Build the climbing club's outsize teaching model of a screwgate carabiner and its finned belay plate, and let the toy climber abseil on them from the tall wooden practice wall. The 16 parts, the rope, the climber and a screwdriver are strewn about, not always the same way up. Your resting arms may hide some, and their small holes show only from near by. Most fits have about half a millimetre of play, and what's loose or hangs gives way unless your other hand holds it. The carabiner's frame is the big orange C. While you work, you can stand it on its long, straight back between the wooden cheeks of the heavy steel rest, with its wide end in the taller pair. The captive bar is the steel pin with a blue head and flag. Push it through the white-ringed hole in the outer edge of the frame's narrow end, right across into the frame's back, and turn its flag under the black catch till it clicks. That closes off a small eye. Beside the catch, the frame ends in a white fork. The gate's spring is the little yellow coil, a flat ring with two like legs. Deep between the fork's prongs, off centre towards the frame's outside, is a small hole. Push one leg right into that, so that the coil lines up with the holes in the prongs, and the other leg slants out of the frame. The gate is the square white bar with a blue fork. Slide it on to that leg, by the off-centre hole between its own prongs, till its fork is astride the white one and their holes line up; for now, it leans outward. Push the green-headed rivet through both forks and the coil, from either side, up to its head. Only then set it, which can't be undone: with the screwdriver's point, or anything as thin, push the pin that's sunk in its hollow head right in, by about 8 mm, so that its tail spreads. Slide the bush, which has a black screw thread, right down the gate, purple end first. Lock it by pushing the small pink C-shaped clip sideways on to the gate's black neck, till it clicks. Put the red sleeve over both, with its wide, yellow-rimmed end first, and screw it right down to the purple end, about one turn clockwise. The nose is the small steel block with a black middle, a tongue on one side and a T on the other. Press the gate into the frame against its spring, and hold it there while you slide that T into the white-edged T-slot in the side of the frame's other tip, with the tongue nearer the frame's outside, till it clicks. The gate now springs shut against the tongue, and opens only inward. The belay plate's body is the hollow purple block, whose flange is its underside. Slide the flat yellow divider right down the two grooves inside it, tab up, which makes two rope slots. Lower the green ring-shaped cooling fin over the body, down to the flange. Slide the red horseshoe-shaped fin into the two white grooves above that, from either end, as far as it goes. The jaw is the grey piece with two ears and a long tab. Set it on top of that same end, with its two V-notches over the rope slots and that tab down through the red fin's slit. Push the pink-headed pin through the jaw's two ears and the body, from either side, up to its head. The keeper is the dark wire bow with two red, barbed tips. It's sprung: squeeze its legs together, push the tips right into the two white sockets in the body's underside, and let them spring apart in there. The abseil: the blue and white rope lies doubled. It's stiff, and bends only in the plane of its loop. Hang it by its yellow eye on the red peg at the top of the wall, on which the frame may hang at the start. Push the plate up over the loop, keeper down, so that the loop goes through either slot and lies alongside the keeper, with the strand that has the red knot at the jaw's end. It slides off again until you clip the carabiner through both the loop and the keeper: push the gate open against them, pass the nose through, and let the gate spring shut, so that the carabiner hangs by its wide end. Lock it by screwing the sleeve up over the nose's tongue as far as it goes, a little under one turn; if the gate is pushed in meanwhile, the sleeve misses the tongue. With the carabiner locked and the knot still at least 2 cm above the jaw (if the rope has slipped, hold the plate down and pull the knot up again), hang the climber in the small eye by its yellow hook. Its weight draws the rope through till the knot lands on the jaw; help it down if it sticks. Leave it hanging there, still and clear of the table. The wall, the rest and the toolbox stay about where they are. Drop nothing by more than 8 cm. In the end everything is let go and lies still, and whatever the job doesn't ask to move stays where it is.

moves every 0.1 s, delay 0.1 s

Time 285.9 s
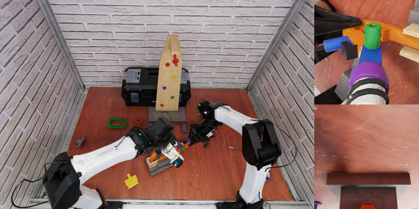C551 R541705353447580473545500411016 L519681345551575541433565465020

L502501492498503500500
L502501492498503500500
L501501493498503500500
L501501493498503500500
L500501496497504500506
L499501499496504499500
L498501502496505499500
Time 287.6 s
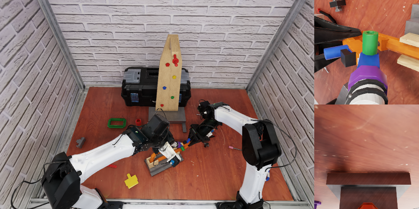C551 R541705353447580473545500411016 L518682345558575532433566466020

L497500509
L497500508
L497500507
L497500507501497501500
L497500506501497501500
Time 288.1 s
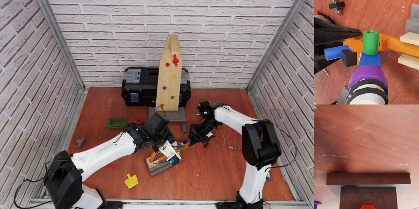C551 R541705353447580473545499410016 L518682345558576530432565467020

L497501505
L498501504
L498501504
L497501506
L497501507
L496501508
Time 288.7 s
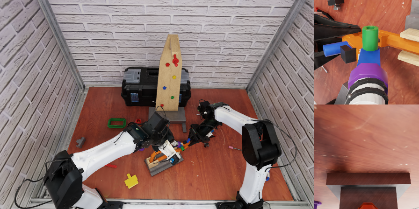C551 R541705353447580473545499410016 L518682346557576531432565466020

L497502507
L498506502
L499508498
L500509497
L500509496
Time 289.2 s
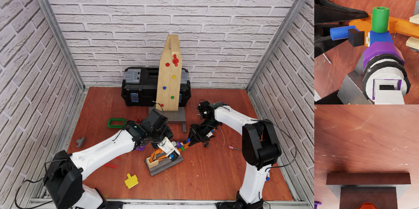C551 R541705353447580473545499410016 L517680349557575534434566465020

L500509496
L500509496
L500509496
L500508497
L500507497
L499506496
L499505496
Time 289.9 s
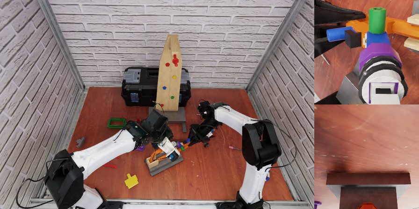C551 R541705353447580473545499410016 L517681350556575534433566466020

L499504497
L500502498
hold
hold
L500500498500501499504
L500500496
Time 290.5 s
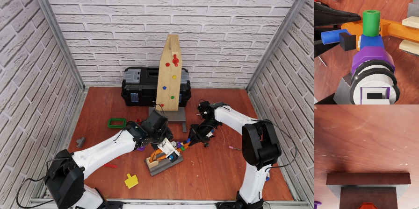C551 R541705353447580473545499410016 L517682349556576533432565465020

L500500496
L500497496
L501494498
L501493498
L501492498
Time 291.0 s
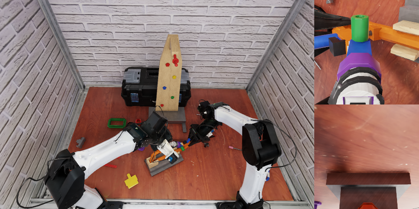C551 R541705353447580473545499410016 L516684348556577531431564465020

L501492498
L501492498
L501492499
L501492499
L500494500
L500497500
hold
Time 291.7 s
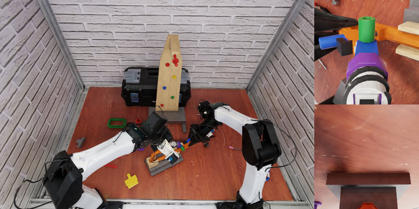C551 R541705353447580473545499411016 L517682347557576532432565466020

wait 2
L501500499
L502500498
L502500498
L501500499
hold
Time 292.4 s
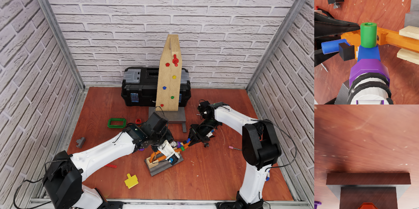C551 R541705353447580473545500411016 L517682346558576531432565467020

hold
L499500502
L499501502
L499500502
hold
hold
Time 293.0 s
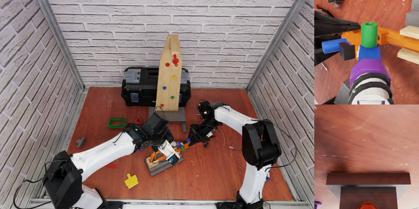C551 R541705353447580473545500411016 L517682347557576532432565466020

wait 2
L500501499
L501501498
L501501497
L502501496
L502501496
L502501495
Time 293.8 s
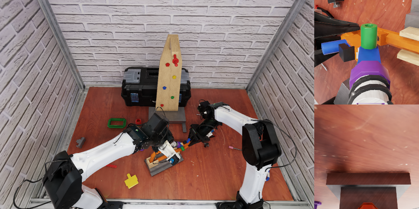C551 R541705353447580473545500411016 L518682346557576532432565466020

L502501495
L502501495
L501501496
L501502497
L501502497
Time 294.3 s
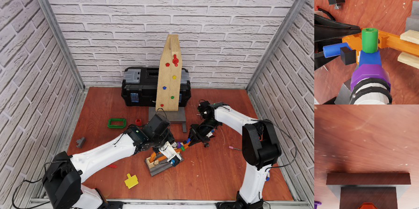C551 R541705353447580473545500411016 L518682345557575533433566466020

L501502497
L501502497
L501502497
L500502497
L500502497
L500501497
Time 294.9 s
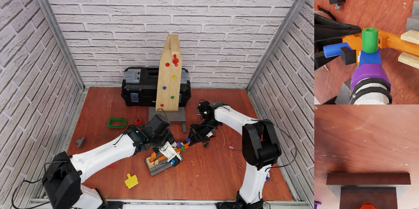C551 R541705353447580473545500411016 L518682345557575534433566466020

L500501498
hold
hold
hold
hold
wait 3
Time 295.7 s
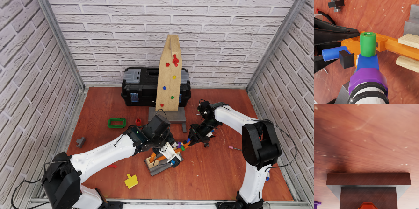C551 R541705353447580473545500411016 L518682344557576532433566466020

hold
L501500499
L502500497
L502500496
L503500494
L504500492
L505500491
L505500489
L506500488
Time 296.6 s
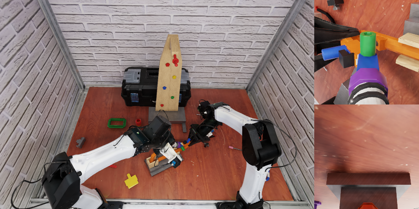C551 R541705353447580473545500411016 L519682344556576534432565466020

L506501488
L504500492
L504500491
L504500489
L505500488
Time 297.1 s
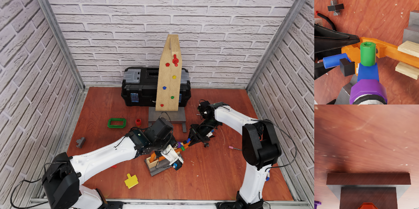C551 R541705353447580473545500411016 L520682342555576534432565465020

L506500486
L506500487
L506500487498503499500
L506500487498503498500
L506500487498503498500
